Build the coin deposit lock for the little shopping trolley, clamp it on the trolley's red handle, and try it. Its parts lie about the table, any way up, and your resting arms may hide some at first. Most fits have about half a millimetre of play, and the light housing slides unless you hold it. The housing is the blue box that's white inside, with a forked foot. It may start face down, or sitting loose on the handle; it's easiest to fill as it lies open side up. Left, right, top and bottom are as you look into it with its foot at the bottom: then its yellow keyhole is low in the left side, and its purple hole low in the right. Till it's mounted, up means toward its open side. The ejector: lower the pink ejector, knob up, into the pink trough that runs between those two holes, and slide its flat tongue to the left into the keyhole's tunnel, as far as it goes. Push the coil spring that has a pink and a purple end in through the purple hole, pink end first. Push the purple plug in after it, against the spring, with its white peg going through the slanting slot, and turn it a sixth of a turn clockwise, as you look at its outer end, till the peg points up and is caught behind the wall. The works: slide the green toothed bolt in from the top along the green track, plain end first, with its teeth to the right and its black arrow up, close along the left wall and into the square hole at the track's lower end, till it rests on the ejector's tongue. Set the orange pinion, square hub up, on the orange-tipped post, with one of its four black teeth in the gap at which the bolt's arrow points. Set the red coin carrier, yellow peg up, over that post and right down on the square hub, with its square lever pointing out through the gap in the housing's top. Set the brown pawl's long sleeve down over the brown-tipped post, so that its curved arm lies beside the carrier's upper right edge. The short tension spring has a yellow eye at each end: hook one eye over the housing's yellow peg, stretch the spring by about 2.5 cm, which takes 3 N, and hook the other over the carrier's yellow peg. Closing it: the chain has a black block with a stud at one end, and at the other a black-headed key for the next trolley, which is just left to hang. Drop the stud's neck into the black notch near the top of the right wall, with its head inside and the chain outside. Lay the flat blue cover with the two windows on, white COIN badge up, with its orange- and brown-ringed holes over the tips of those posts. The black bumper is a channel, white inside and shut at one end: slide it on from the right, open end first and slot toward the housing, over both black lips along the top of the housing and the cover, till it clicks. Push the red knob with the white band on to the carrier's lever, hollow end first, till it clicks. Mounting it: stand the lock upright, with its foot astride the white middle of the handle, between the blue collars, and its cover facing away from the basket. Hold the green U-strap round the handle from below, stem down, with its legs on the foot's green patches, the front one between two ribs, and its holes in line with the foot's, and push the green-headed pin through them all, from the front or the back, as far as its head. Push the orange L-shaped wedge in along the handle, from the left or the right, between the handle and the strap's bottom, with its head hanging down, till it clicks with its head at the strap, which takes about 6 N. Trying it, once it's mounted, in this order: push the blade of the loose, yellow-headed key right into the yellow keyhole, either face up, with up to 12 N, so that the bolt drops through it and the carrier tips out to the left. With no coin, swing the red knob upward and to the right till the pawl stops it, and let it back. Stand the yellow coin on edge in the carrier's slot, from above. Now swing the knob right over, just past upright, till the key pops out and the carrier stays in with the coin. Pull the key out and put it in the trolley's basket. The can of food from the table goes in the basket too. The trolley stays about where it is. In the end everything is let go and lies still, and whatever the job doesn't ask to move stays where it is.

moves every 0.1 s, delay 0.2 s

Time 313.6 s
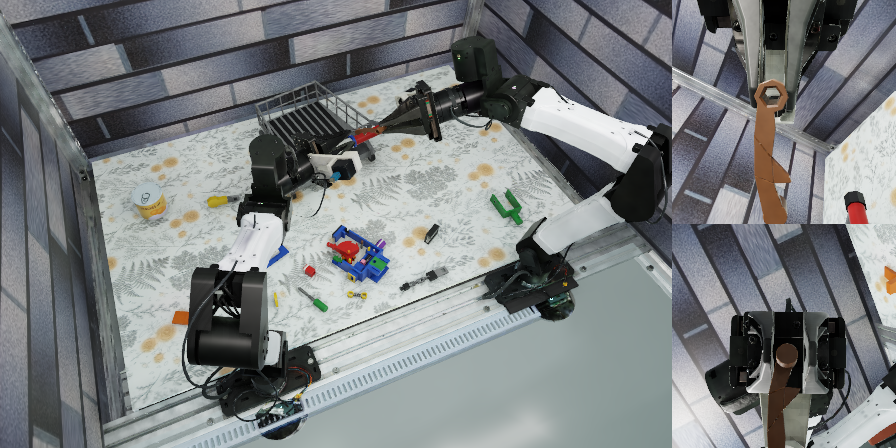C554 R519654415405525480530589466012 L506661417578496563532588466021

L507496506
L506498505499500499500
L504500504
L502499503
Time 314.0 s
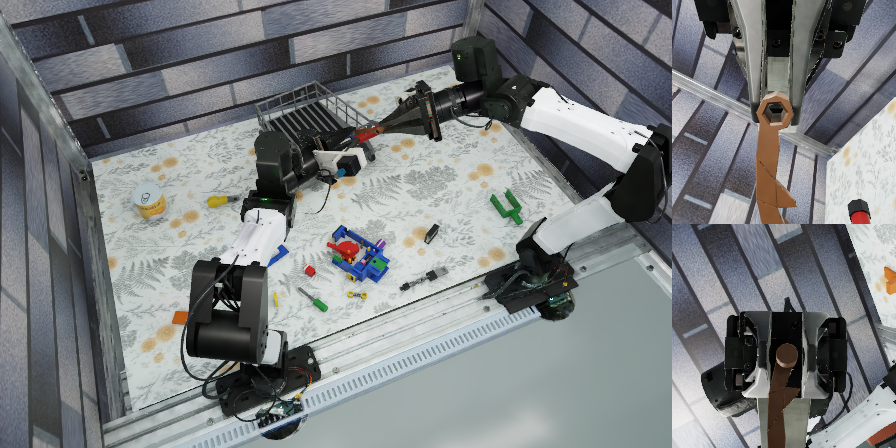C554 R519654415405525480530589466012 L508660419578496562532588466021

hold
hold
hold
hold
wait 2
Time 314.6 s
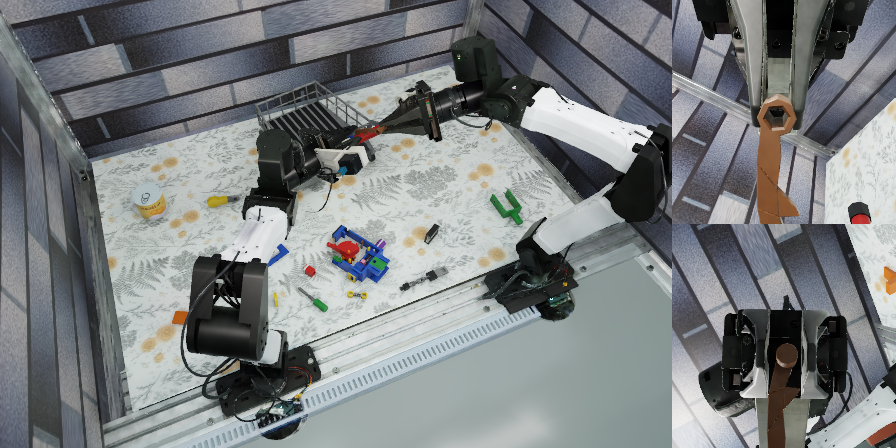C554 R519654415405525480531589466012 L508660419578496562532588466021

hold
hold
hold
L500501499
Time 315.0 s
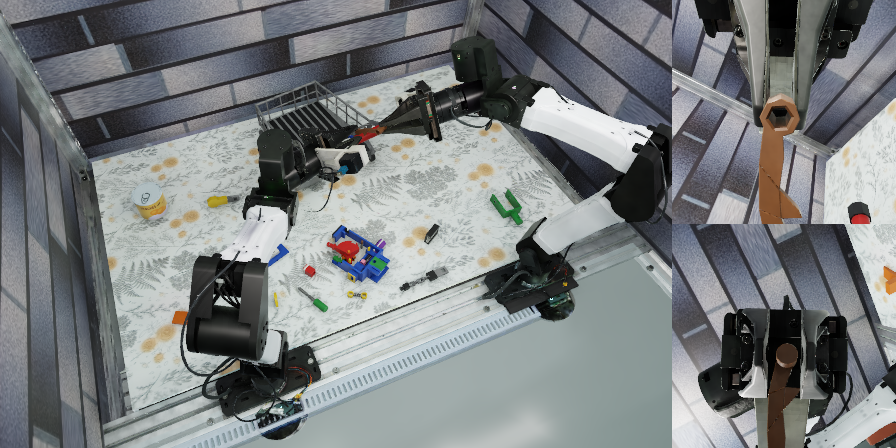C554 R519654415405525480531589466012 L508660420578495563533588466021

L501501500
hold
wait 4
L500501499500500500486
L500501499500500500486
